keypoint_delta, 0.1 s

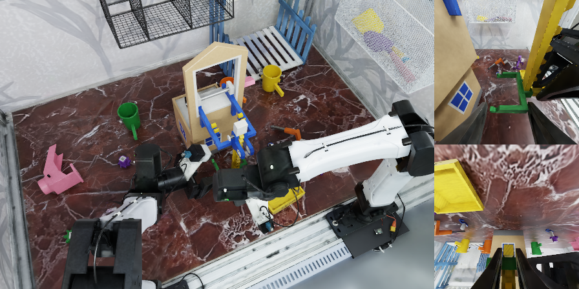R 60 738 328, -20 88 43, -90 1 -43, 23. L -7 732 369, 87 26 42, 43 1 -90, 64. Camera 857, 0 86 51, 100 0 0

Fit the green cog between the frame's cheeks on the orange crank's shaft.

R501500499497502496506502499 L500500500502500496498500504
